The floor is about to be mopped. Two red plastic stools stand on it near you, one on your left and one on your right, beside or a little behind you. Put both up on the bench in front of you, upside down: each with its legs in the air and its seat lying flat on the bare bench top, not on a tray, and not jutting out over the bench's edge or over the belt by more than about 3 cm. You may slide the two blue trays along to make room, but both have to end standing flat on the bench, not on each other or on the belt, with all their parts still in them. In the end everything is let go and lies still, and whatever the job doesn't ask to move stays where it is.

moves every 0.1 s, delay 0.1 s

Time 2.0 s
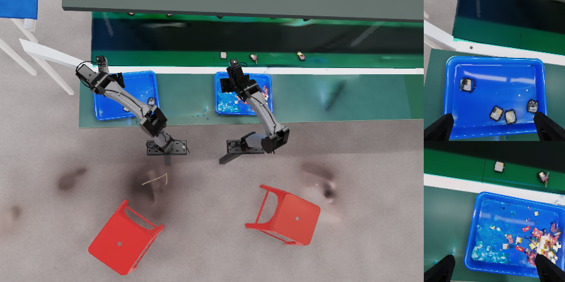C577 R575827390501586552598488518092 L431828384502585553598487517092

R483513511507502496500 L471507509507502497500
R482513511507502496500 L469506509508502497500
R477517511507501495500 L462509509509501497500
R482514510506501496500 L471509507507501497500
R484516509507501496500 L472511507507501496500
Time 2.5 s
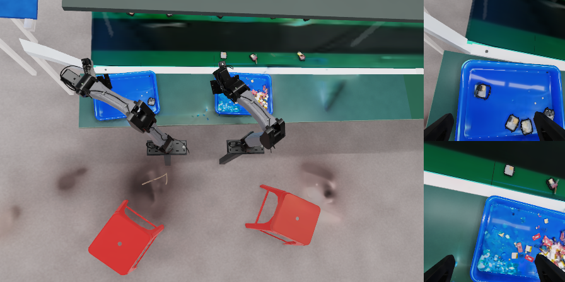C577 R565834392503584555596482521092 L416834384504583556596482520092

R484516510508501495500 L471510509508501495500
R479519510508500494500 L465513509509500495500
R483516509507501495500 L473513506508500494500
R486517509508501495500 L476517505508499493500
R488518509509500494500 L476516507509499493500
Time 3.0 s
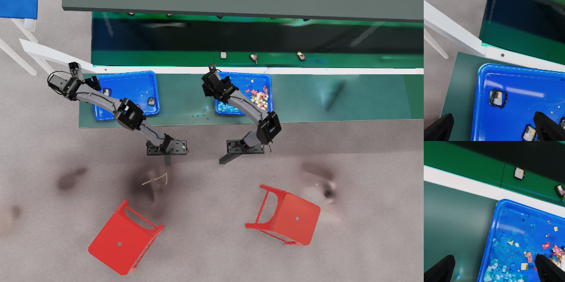C577 R557842393506581559594475524092 L404842385506580560595476522092

R486521509509499494500 L474517508510498493500
R487520508508499494500 L476517507509498493500
R492516508508499495500 L484517506508498493500
R495511508507500496500 L489513506507499494500
R497510506506500496500 L493510506507499495500
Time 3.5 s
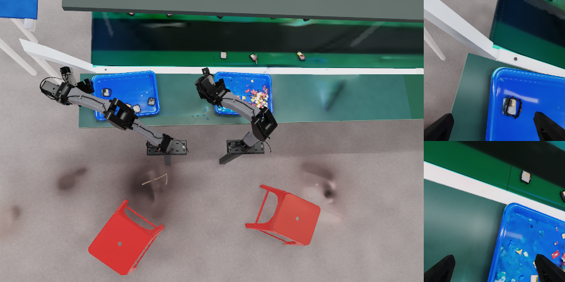C577 R553850394509577564592469525092 L395851385508576564592470524092

R497509505505500496500 L494509506507499495500
R499509503505499496500 L494508505506498495500
R500508503504499496500 L496509504505498495500
R500508503504499496500 L497511503505498494500
R499507503503499496500 L498512502505499493500
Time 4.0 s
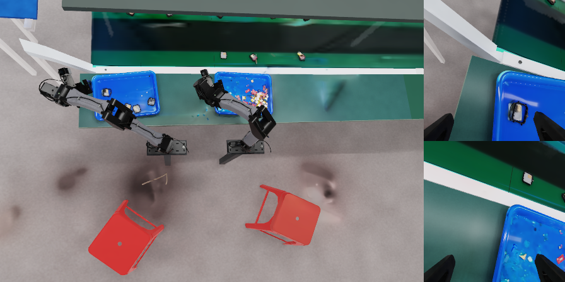C577 R552853395509575566591467525092 L392853387508574567592469524092

R499508502503499495500 L499514501504499492500
R500506502503499495500 L500514501503499492500
R501504501503500496500 L501508502503499494500
R502503501502500496500 L501502503504499495500
R502502501502500496500 L501500503504499496500
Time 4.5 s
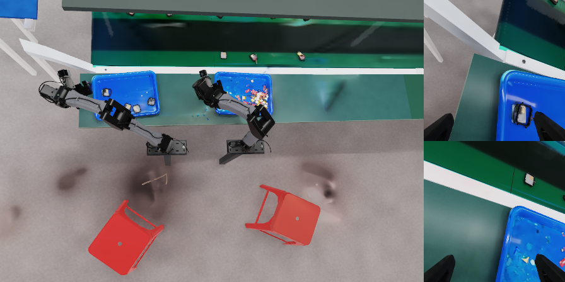C577 R551855396509574567591466525092 L391857386509573568591466524092

R502502501502500496500 L502500502504499495500
R502502501502500496500 L503501502504499495500
R502502500501500497500 L503501501503500496500
R502502500 L502503500502500496500
L502504500
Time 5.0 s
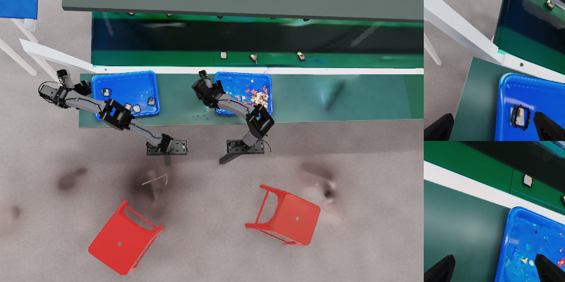C577 R551856396511572568590464524092 L391856387510571570590464524092

L502504500
hold
L500497500
L500497500
L500497500
L500497500
L500498500
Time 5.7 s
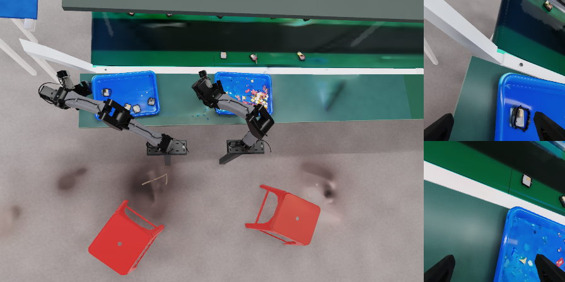C577 R551856396511572568590463524092 L391857387511570571590462523092

hold
hold
hold
R502513500 L503512500
R505525500 L505525500
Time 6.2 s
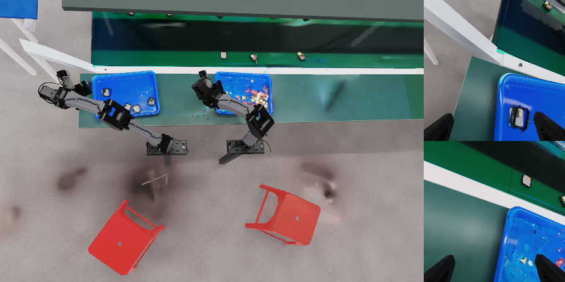C577 R551856396511572569590463524092 L391857387511570571589462523092

R510531500 L510533500
R511527503 L512530501
R512517506502500503500 L513519503501500505500
R515512509503500504500 L514509504502500507500
R518510508502500504500 L516499507503500509500
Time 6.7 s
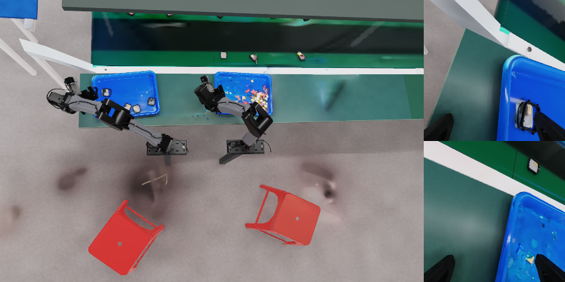C577 R557868394514573567588460525092 L397873385516571569586456525092

R519508507502499505500 L519495509502500509500
R518502508502499506500 L523497509502501508500
R518498508503498506500 L525498507501500507500
R521496506501498505500 L526498506500500506500
R522496503500497504500 L527497505500500505500
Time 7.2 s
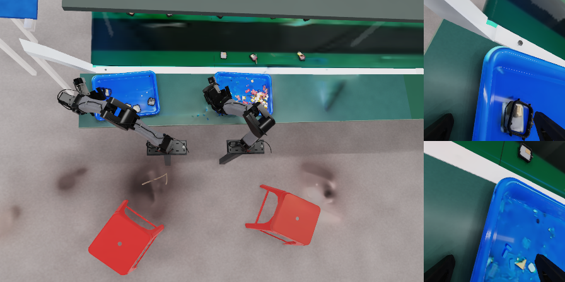C577 R567873396515571568589460522092 L406874386513569571588459524092

R527496502499497503500 L534497504499500504500
R530496502499497503500 L540497503499500504500
R523496502500497502500 L531497502498499504500
R525495502 L534497503498499503500
R526495502500496501500 L536497503499499503500
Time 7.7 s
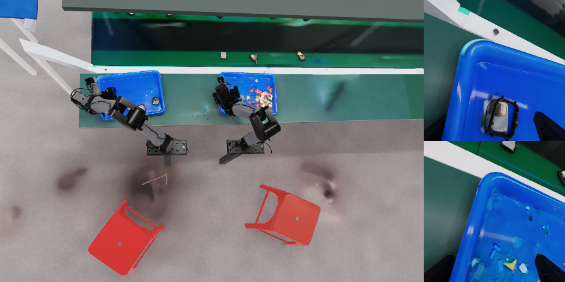C577 R578873396513572568590463523092 L418874387513569571589460523092

R523495501 L530496502499499503500
R527495502 L534496503
R527495502500497501500 L537496503499499503500
R523495502 L530496501499499503500
R503491501 L535496501499499503500
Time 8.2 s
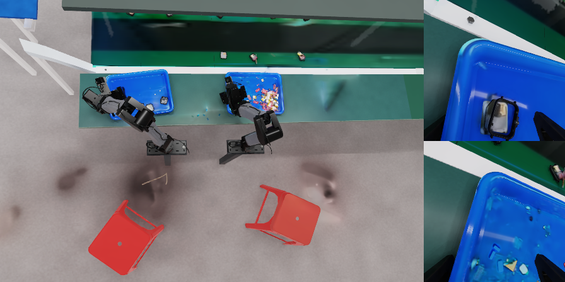C577 R589873397513573567590463523092 L431874388513569571589460523092

R480488501501496500500 L535497502500498504500
R481488501501497501500 L529496500500499504500
R479475502 L529495502500499503500
R481463504502502503500 L526496502500498504500
R480456505503503503500 L528496501501498504500
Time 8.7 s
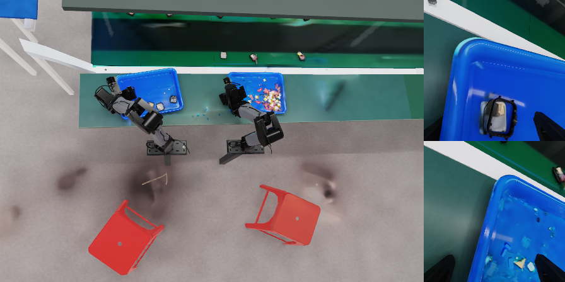C577 R585872396512574567588461528092 L443874389514570570588459523092

R481449505503503504500 L531496501501499504500
R488449502501504503500 L527496502501498504500
R489447500501504503500 L527496502501498505500
R493457498501504502500 L520496501501498505500
R510473499502508503500 L525496501502498504500
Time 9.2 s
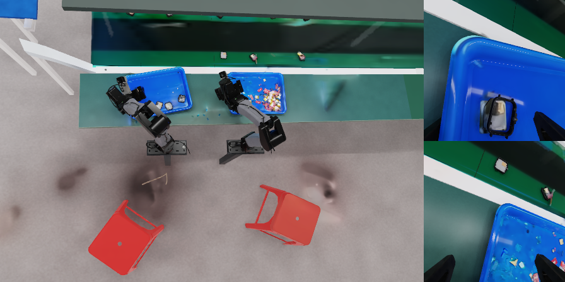C577 R577856398510572569588461528092 L455874389514571569588459523092

R528486500504513504500 L532496502502498504500
R525489500504511505500 L527495502502498504500
R533491501507514506500 L526495502502498504500
R537492503509516507500 L521496502503497505500
R541492505511517507500 L524496502503497505500
